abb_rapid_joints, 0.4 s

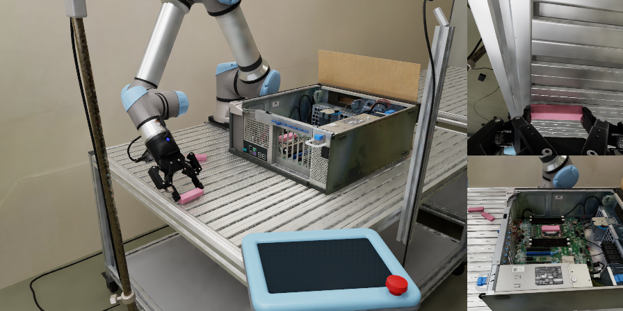R joints 11 -55 112 -153 -46 -83, 420 -504 19, 70 7 -71, -9 100 1, 74. Camera 1218 -1045 525, -70 61 -39, 66 75 0
MoveAbsJ [10.6,-54.7,112.3,-152.8,-46.2,-82.6], vmax, fine, tool0;
g_MoveTo 73.6;

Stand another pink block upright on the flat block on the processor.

MoveAbsJ [10.6,-57.0,112.2,-150.5,-46.2,-82.6], vmax, fine, tool0;
g_MoveTo 33.3;
